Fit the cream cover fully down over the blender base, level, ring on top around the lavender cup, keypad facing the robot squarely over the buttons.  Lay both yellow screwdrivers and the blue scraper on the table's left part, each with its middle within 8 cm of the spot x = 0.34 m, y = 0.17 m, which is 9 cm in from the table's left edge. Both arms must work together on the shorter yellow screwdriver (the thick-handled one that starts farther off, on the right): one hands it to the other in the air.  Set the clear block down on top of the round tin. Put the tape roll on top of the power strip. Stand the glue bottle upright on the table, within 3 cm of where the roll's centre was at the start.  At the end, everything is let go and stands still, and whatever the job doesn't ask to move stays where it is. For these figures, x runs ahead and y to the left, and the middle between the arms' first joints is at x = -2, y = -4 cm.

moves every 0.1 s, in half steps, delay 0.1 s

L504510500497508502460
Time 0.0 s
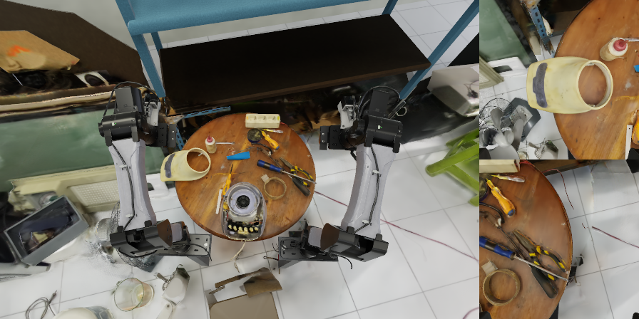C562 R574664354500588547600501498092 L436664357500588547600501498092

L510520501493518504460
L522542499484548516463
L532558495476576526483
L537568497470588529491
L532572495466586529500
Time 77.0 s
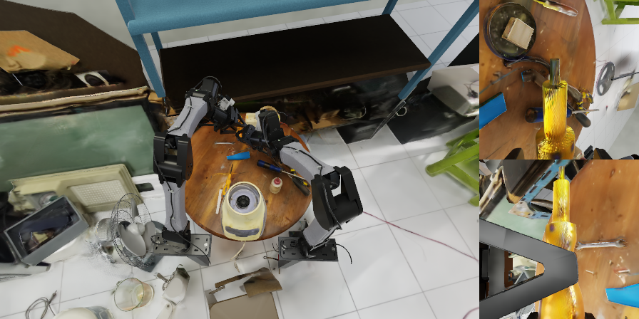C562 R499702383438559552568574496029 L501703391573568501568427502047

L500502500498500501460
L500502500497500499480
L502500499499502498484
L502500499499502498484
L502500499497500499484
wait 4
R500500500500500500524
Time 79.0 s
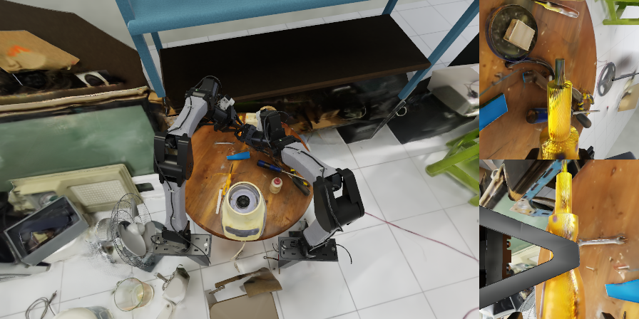C562 R503698380438559551568574498051 L501703392573568501568427502024

R632450421500496465500 L473512490503506512490
R646474424493496448500 L412540477513522543490
R653480429492496438500 L355566466524536574490
R661472434492496431500 L318574462526540592490
R665472429490496427500 L302570458524540597490
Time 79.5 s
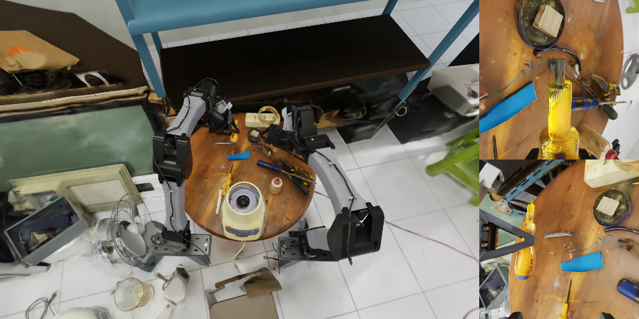C562 R530686372454571554584554500051 L489710389557582497582443490024

R665472425487494426500 L306558453523540595490
R663472422486494427500 L313538456528540592490
R655472421483496431500 L328526466530534584490
R650468420483496436500 L340524480534530575490
R626468427487498445500 L382542492529522555490
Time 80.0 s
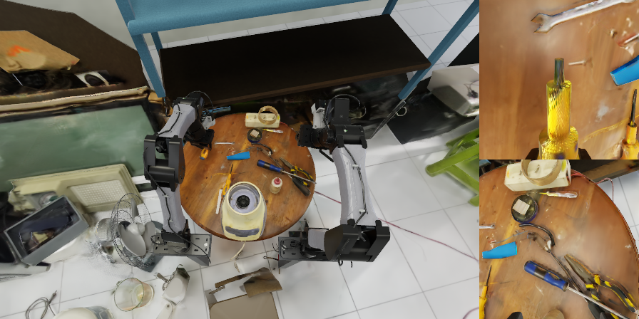C562 R560678364486584552598518499051 L461723377513599496594486468024

R605472434488500456500 L418556502525514539490
R564480451491502473500 L453558507519506521490
R539480463495504484500 L470550508514502513490
R519486473498504492500 L474534503510500510490
R514490476497504495500 L475528493504500511490
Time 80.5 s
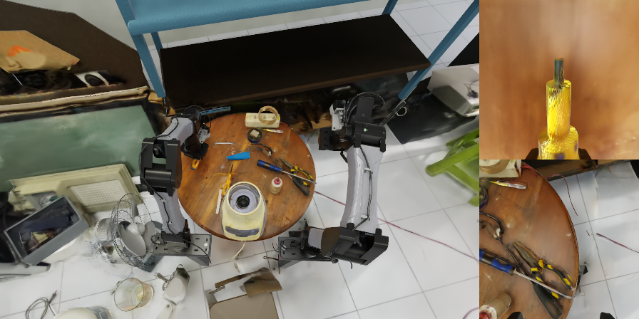C562 R572674360499587550600502499051 L455735374504600499593496464024

R512492477497504495500 L474522492502500511490
R510492478497504495500 L474514495502500511490
R510492478498506497500 L475510501504500511490
R510492478498506497500 L476510498502500511490
R510492481500506496500 L476510498502500511490
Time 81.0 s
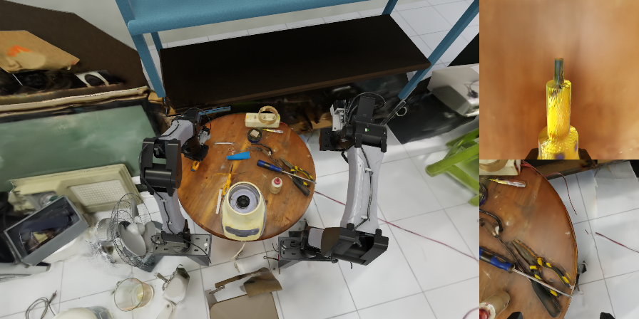C562 R572674359499587549600502498051 L455736373504600498593496464024

R505492485 L476510498502500511490
R503496494 L476508498502500511490
L479504500502500508490
L487500501501502506490
L494498501
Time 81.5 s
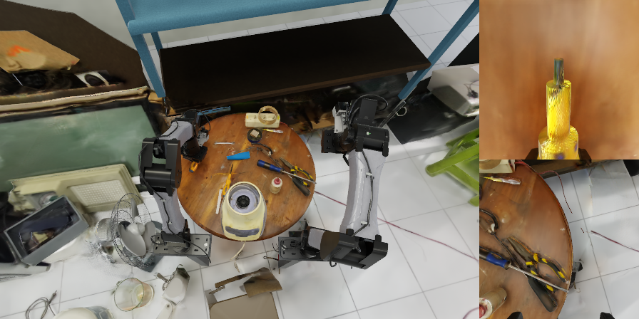C562 R573672357502587550600500497051 L452737372500600499593499464024

hold
hold
hold
hold
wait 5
L503498501502500499529
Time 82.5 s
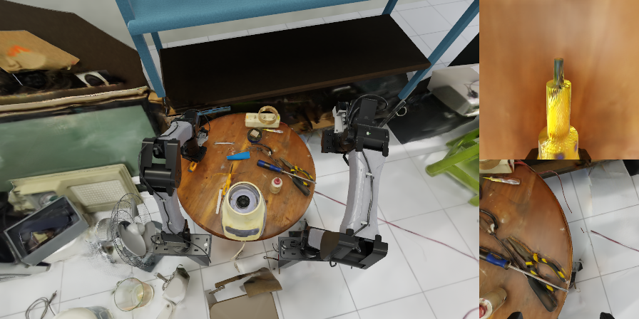C562 R573672357502587550600500496051 L452737373499600499593500463027

L501498502502500499529
L501498502500500500522
hold
hold
hold
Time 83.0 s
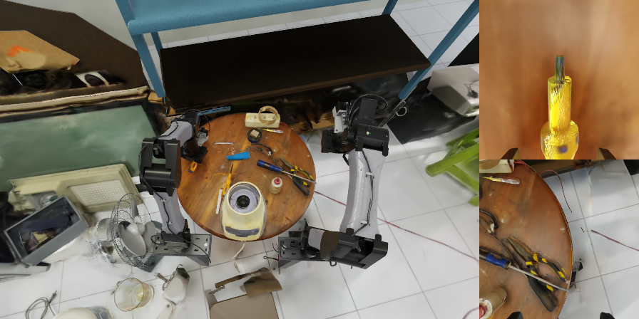C562 R573673357502587549600500496051 L452737373499600499593500463051

L500482500
L500466500
L509426492499506498500
L517388485495512496500
L553382492500536493500
L589394497503556489500
L622442499506574487500
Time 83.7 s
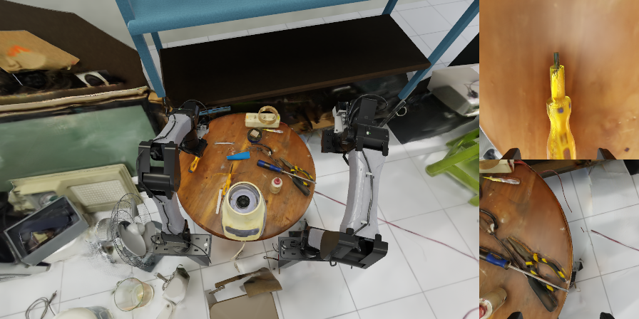C562 R573673357502587549600500496051 L457722376500600503588502452051

L633476506509580483500
L630498505506580483500
L629504515508580482500
L629514520506578483500
L630522517504576484500
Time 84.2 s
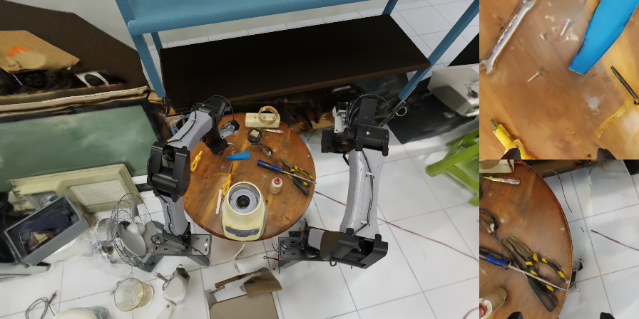C562 R573673357502587549600500496051 L480719376508600505553500415051

L616522516503566485500
L601518515503556485500
L569512515502534487500
L547512517499518491500
L530510512500508493500
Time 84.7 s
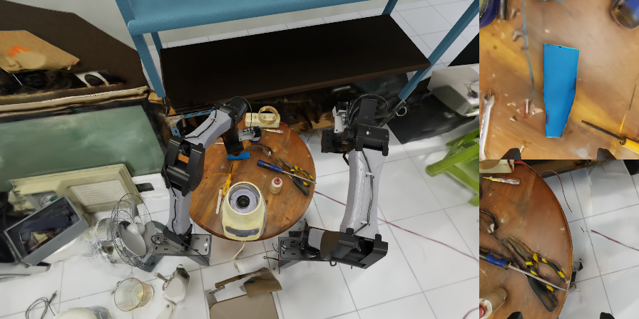C562 R573673357502587549600500496051 L495722379512599504525501403051

L524510509499504494500
L521510504497504495500
L520510502497504495500
L520510502497504495500
L520510502496504493500
L517508502497502495500
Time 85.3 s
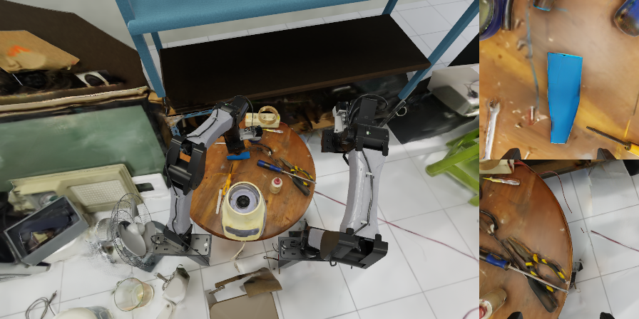C562 R573672357502587550600500496051 L496723380513599504524501403051

L513504502499502494500
L510500501
L505498501
hold
hold
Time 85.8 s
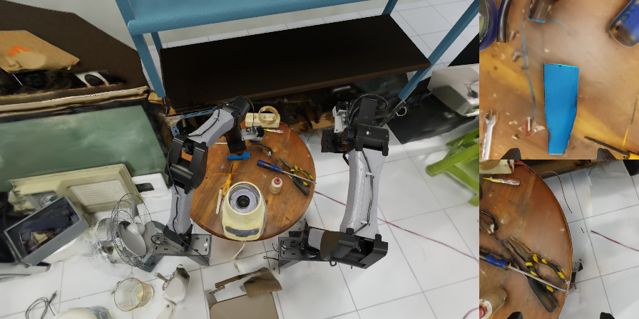C562 R573672357502587550600500496051 L498723380516599503523499403051

hold
hold
hold
L510510510503498498500
L523522519510498497500
L529546518510498497500
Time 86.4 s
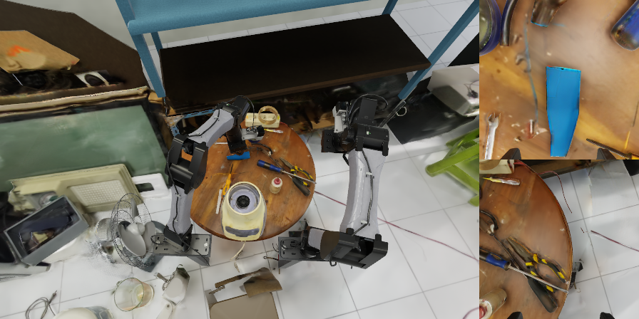C562 R573672357502587550600500496051 L499723381517598505523502403051

L528570512
L513584502497496502500
L503582498495494503500
L493564492493494504500
L488550484491496505500
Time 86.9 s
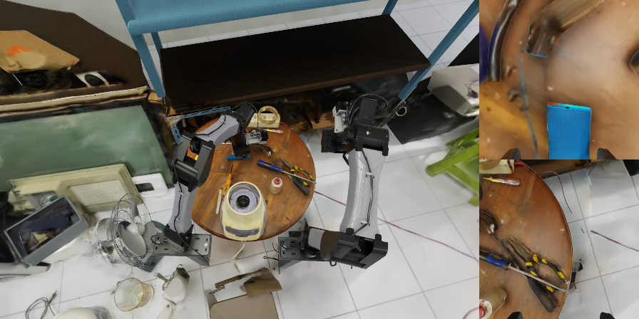C562 R573672357502587550600500496051 L503735382518598506521502402051

L490534487491496505500
L490526487493496504500
L491520489495496503500
L492516491495496503500
L492516491495496503500
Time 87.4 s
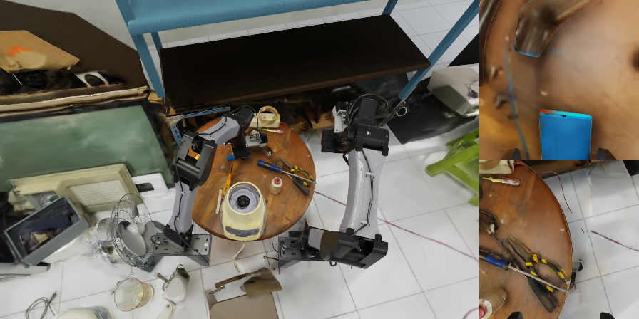C562 R573672357502587550600500496051 L503737381517598505521501402051

L492516491495496503500
L494516490495496503500
L493512492495496503500
L495508496
hold
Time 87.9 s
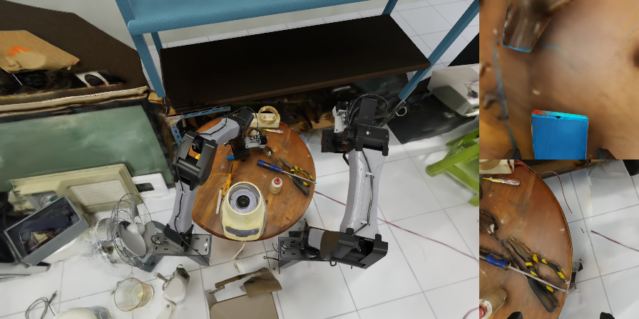C562 R573672357502587550600500496051 L502738380516599503522499402051

hold
hold
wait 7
L497502499499500503467
L497502499499500503467
L497502499501500502482
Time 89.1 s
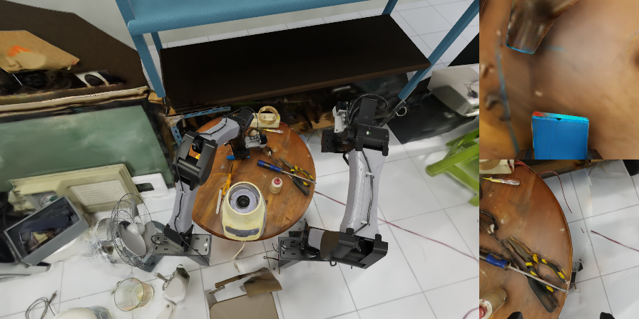C562 R573672357502587550600500496051 L502739381516599504522500403033

L499500498499500503487
L499502498499500503487
L499502498499500503487
L496482498
L495464499
L468430498498486504490
L444394503498474504490
L403394524505450501490
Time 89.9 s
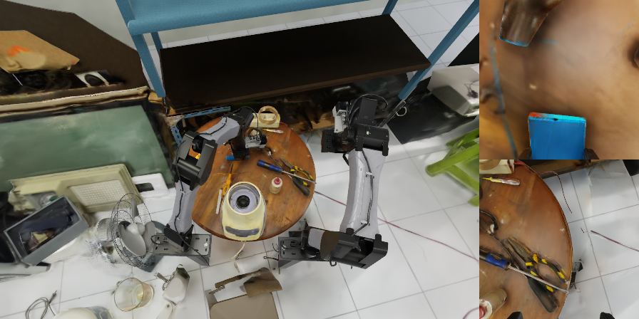C562 R573672357502587550600500496051 L499736379514599499528495404033

L363396547517430497490
L335412547520418498490
L327438533514414501490
L336456528513418502490
L341462525514420501490
